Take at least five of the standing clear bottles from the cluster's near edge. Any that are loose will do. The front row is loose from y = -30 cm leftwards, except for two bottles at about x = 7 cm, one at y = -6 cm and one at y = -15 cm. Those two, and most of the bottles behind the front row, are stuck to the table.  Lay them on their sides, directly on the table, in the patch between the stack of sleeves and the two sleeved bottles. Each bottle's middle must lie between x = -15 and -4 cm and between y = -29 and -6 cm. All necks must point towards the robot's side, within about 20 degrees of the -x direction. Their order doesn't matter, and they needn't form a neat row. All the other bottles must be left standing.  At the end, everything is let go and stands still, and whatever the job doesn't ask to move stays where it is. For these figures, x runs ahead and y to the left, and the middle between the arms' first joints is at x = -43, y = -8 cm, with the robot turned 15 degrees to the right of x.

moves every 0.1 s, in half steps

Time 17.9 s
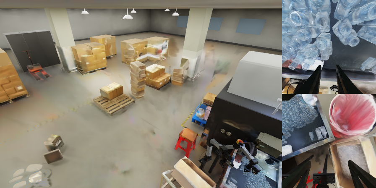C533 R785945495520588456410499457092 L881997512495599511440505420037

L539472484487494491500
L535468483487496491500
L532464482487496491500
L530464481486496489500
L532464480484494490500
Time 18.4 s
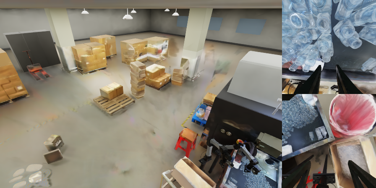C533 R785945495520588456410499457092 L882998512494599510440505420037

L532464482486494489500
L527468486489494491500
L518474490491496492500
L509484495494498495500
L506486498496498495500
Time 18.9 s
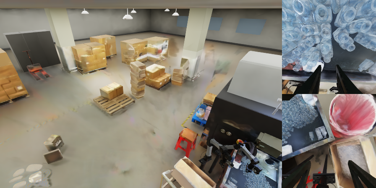C533 R785945495520588456410499457092 L885995510496600507441503419037

L506486498
L504488499
L502488499
L500490500
L500494500
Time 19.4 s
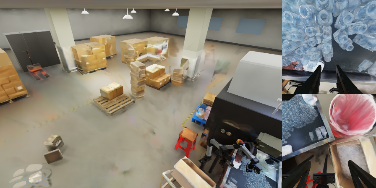C533 R785945495520588456410499457092 L886994509498600505442503419037

hold
hold
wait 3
L502510501
L506516505
L504524507
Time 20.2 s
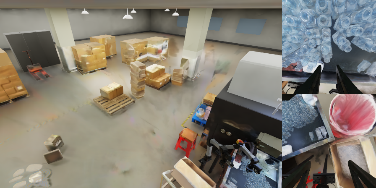C533 R785945495520588456410499457092 L887994508499600503442502418037

L502532512
L496530516505502503500
L496528514505502503500
L496526514505502503500
L498522513505502503500
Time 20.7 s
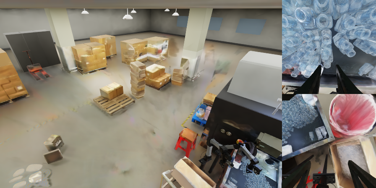C533 R785945495520588456410499457092 L887998508499600502443502418037

L497522511505502503500
L497524509505502503500
L497522509506502505500
L495522512507502504500
L495522512507502504500
L493522512507502504500
L493520512507502504500
L493522512507502504500
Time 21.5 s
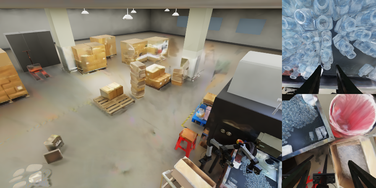C533 R785945495520588456410499457092 L888998508499600502443501418037

L495520512507502504500
L497518509505502503500
L497514505
L497510503
L499506498
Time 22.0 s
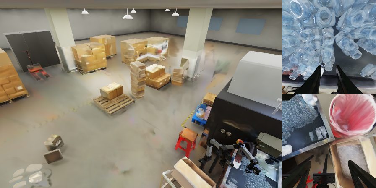C533 R785945495520588456410499457092 L887999509498600504442503418037

L499506498
L499506498
L500506500
L500504500
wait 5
L500500500500500500495
L500500500500500500495
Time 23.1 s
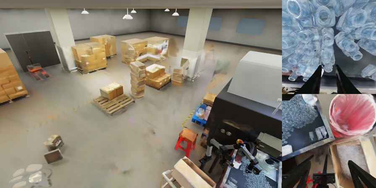C533 R785945495520588456410499457092 L887999509498600504442503419033

L500500500500500500490
L500500500500500500490
L500500500500500500490
L500500500500500500490
L500500500500500500490
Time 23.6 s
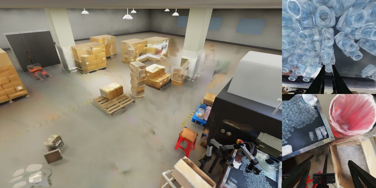C533 R785945495520588456410499457092 L887999509498600504442503419017

L500500500500500500491
L500500500500500500492
L500500500500500500493
L500500500500500500495
L500500500500500500495
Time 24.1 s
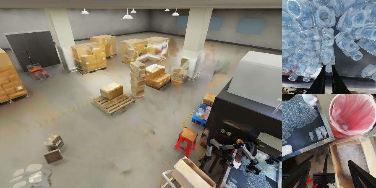C533 R785945495520588456410499457092 L887999509498600504442503419015

L498490499500500500505
L496480495
L478472490496500495500
L463464480488500489500
L439462477482500480500
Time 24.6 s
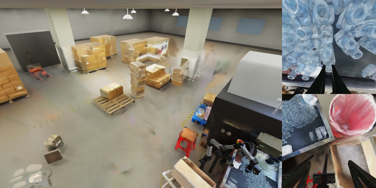C533 R785945495520588456410499457092 L885999509501600505442504419016

L419458481477500473500
L406458480474500470500
L413458482471500467500
L442458488476496470500
L448462486474500470500
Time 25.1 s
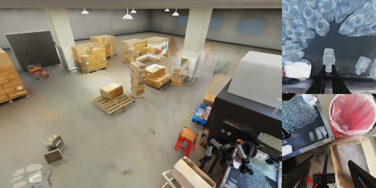C533 R785945495520588456410499457092 L866999505516598491437503422016

L442466476469504466500
L460466485477502471500
L454468485474506470507
L452470479467506468500
L446476481464508463500
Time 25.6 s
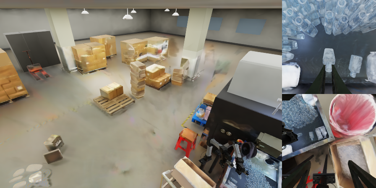C533 R785945495520588456410499457092 L855999500531591473432502427016

L437480486462510463500
L445490491464508465509
L451498498467506466500
L465510508482502480500
L476518518493498492500
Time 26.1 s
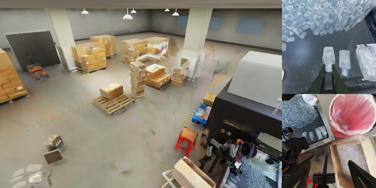C533 R785945495520588456410499457092 L844999498544577454426502433017

L479524521509496508500
L474534525520498519500
L468542524527500527500
L464546519527500527500
L467544514525500528500
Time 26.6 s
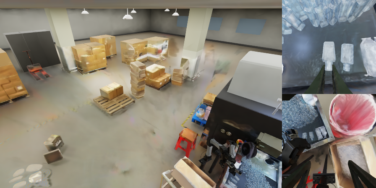C533 R785945495520588456410499457092 L841999501539584463427504432018

L471536509518500524500
L474532504515500523500
L475526501515500521500
L476520497512500519500
L475516495510500520500
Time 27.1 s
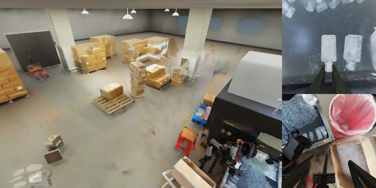C533 R785945495520588456410499457092 L839999503531591474427506432018

L475514493510500518500
L474510491507500517500
L476504490504500513500
L479502494502500512500
L479500494501502510500
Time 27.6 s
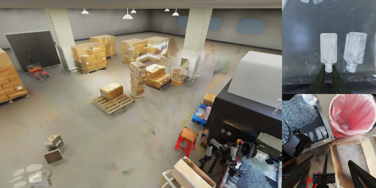C533 R785945495520588456410499457092 L839999503527594478427505432017

L482500495500502508500
L482498495500502508500
L482498495500502508500
L482498495500502508500
L487498498
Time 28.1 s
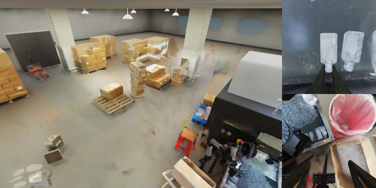C533 R785945495520588456410499457092 L837999503524594478427503432017

L493498498
hold
hold
hold
hold
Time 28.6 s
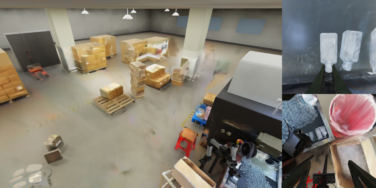C533 R785945495520588456410499457092 L837999502523595478427502432017

L502498499499500498524
L502498499499500498524
L502500499499500498512
hold
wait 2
L496490501
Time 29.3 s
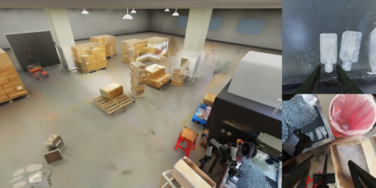C533 R785945495520588456410499457092 L837999502523595478427501432040

L494478502
L491466498
L490456495
L493436490494498500500
L498416488492496500500
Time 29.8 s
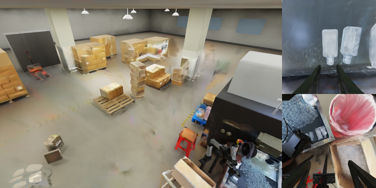C533 R785945495520588456410499457092 L836999505524596484426507433040

L517402480490482503500
L532392476489470505500
L547396469488460510500
L564410470488452510500
L574428474491448511500
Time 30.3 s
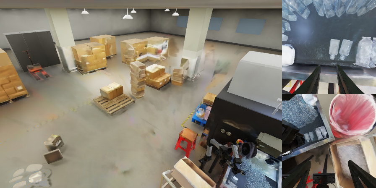C533 R785945495520588456410499457092 L840998503523597489437506423040

L575446477495448512500
L579462478496448514500
L583470477494448514500
L587476478492450515500
L589480477492452515500
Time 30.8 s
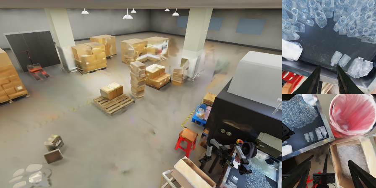C533 R785945495520588456410499457092 L857990498516599496467502405040

L564486485493466511500
L564490485493466511496
L571490485493464512500
L564490485493470511500
L575492486493466511500
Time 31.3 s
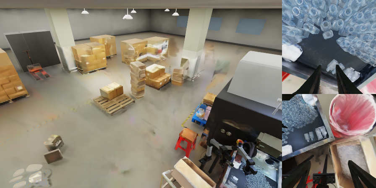C533 R785945495520588456410499457092 L870989496509600497488498401037

L569492487493468511500
L563492487492470509500
L558504491494476508500
L548510492496482507500
L539514492498486507500
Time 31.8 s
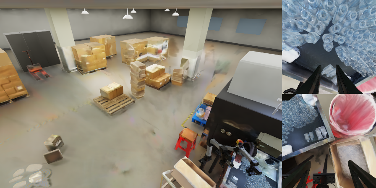C533 R785945495520588456410499457092 L879991493503600496503496400037

L536512495500488506500
L532506497499490504500
L530502497497490503500
L530502497497490503500
L530502497498490501500
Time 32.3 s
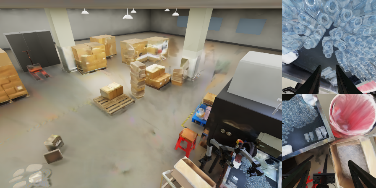C533 R785945495520588456410499457092 L883993493499600497507497400037

L530504497499492502500
L527504498498492501500
L525498499498494501500
L521494500498494499500
L518494499
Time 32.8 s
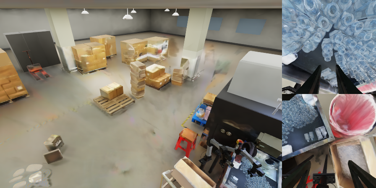C533 R785945495520588456410499457092 L884995492497600498509498400037

L517494501
L517494501
L517494501
L515494502
L511494501
L506496498
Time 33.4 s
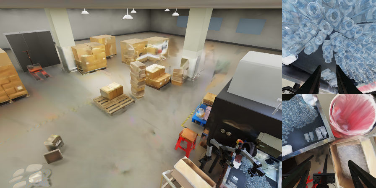C533 R785945495520588456410499457092 L886994493497600498511498401037

L502496499
L502496499
hold
hold
L502496499
L502496499
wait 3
L499504502502500501500
L497510505507500502500
L497518505507500502500
L497532503507500502500
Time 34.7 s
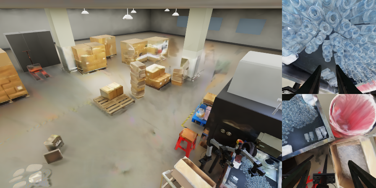C533 R785945495520588456410499457092 L887993492498600497511497401037

L496538507509500503500
L495544510509500503500
L495546510509500503500
L493540512509500503500
L494530508509500503500
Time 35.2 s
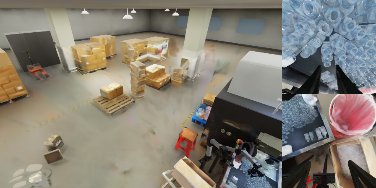C533 R785945495520588456410499457092 L887997492498600498511498401037

L495526506507500502500
L497524503507500502500
L495524506507502502500
L495524506507502502500
L495524506507502502500
L495524506507500502500
L495524506507500502500
L495522506507500502500
L495518506505502503500
L495510504
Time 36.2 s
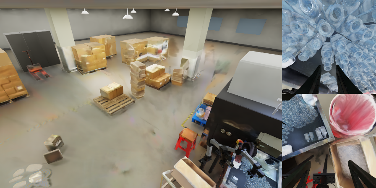C533 R785945495520588456410499457092 L887999492497600500512500401037

L497504503
L496502501
L496502501
hold
hold
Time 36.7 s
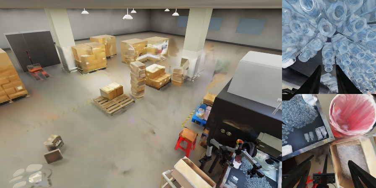C533 R785945495520588456410499457092 L887999493497600501512501401037

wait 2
L499500498500500500495
L499498498500500500495
L499498498500500500490
L501498498498500501490
L501496496498500501490
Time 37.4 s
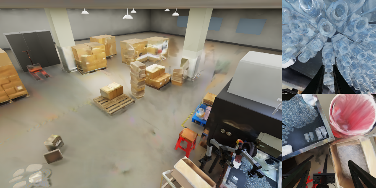C533 R785945495520588456410499457092 L887999493497600501511502401022

L499496498498500501490
L499496496498500501490
L499496498498500501491
L499496498498500501492
L499496498498500501493
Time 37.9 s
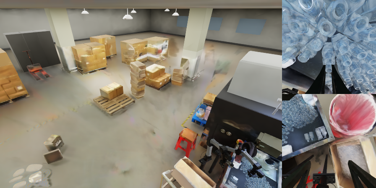C533 R785945495520588456410499457092 L886999493497600501511502401015

L499496498500500500495
L499496498500500500505
L499486498
L496480501499500498500
L480474510499502490500
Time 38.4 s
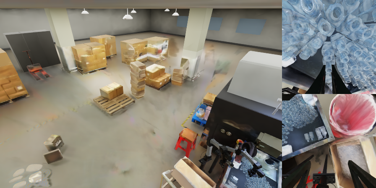C533 R785945495520588456410499457092 L886999492497600501511501401015

L464470519502504479500
L448466528503514470500
L445454525499522461500
L455458524496530459500
L468466524497534461500
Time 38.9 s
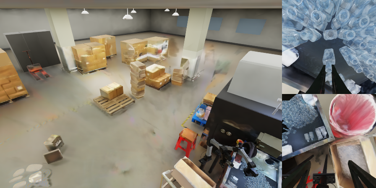C533 R785945495520588456410499457092 L874998495513599501496502400016

L476474524497536461500
L478476523495540464500
L476476524495542464500
L475474522493544462500
L475478522491542463500
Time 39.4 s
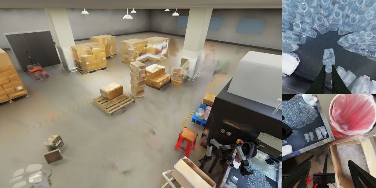C533 R785945495520588456410499457092 L865999497530595490469500405016

L476480526491542463500
L477484528488540462507
L477486528487540462500
L476488530485540463500
L476490532485538463500
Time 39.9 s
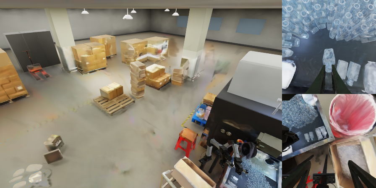C533 R785945495520588456410499457092 L857999500541586469443497418016

L475494535485538463508
L475500535483538463500
L480512537492528473500
L487522539501516483500
L489530539515508500500
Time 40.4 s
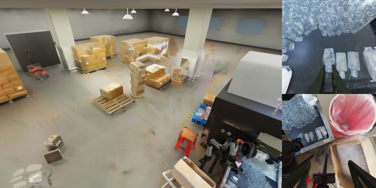C533 R785945495520588456410499457092 L851999503544576452428498431017

L484542544527504515500
L484538538525502515500
L483536526523500520500
L484542522523498522500
L482548522526498525500
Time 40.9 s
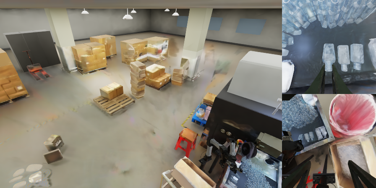C533 R785945495520588456410499457092 L848999507539583461427503432017

L483548520521500523500
L483552520521500523500
L484550517521500521500
L485546513521498521500
L486540510518498520500
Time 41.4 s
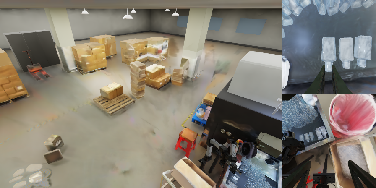C533 R785945495520588456410499457092 L846999509531590471426504433017

L488536508516498518500
L489530505513498517500
L491522505510496514500
L495516504505496511500
L495510504502498508500
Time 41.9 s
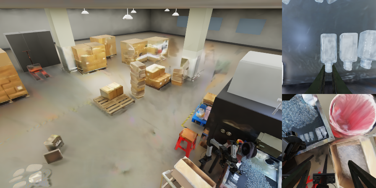C533 R785945495520588456410499457092 L845999510526594477426504433017

L497508503502498508500
L497508505502498506500
L497508503502498506500
L497508505
L497508503
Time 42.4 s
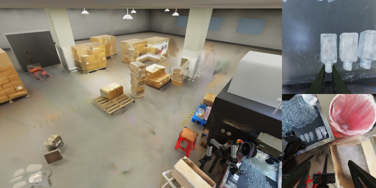C533 R785945495520588456410499457092 L845999510525594477427502432017

L499508504
L499506504
L499504504
L499504504
L501504504
L501504504
L501504504
L501504504
L501504504
L501502504
L501502504
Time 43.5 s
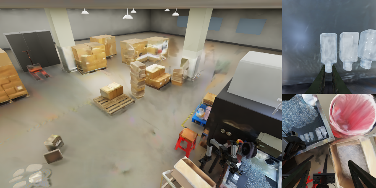C533 R785945495520588456410499457092 L844999510524594477427502432017

L501502504
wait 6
L501500502502500499524
L501500502502500499524
L499498496500500500512
L499496496
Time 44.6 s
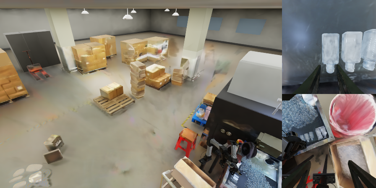C533 R785945495520588456410499457092 L845999510524595478427502432040

L499496496
L499496496
L496484495
L492474494
L491460492
L488450487494500500500
L488426483490502501500
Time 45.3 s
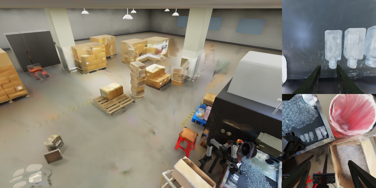C533 R785945495520588456410499457092 L845999513524596484427507432040

L491406478488504502500
L505392474485518507500
L517384468483532507500
L531392470486542508500
L542404473490548507500
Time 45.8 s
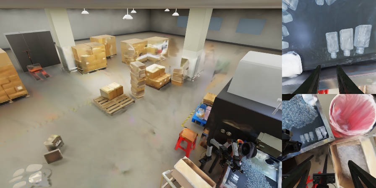C533 R785945495520588456410499457092 L847999514517597485418506443040

L544414478492552507500
L544418480491554505500
L544418480491554505500
L548420479491556505500
L551424481490556503500
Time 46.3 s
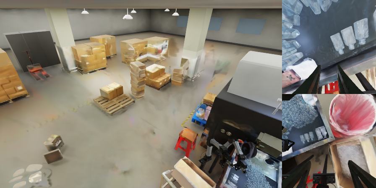C533 R785945495520588456410499457092 L857997515507599489404503471040

L555432481490556503500
L558442485494556502500
L562452483496556499500
L564466485498558499500
L567472488499558498500
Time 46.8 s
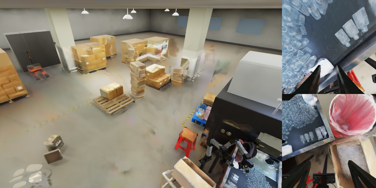C533 R785945495520588456410499457092 L869991517499600494400499502040

L572472489499556496495
L574472488498556494495
L576474490498556492500
L574478490500554492500
L557480489496542493500
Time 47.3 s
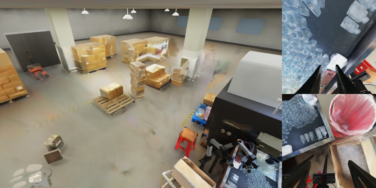C533 R785945495520588456410499457092 L881991517497600501406497533035

L549490489495530491500
L544494493495522491500
L546496492497516490500
L544496493497512489500
L539492492497508489500
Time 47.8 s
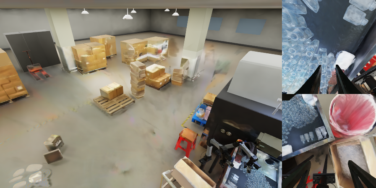C533 R785945495520588456410499457092 L886993518497600504411496545035

L538490493495506489500
L537490491495506489500
L538490493495504491500
L537492491495504491500
L533488490493502492500
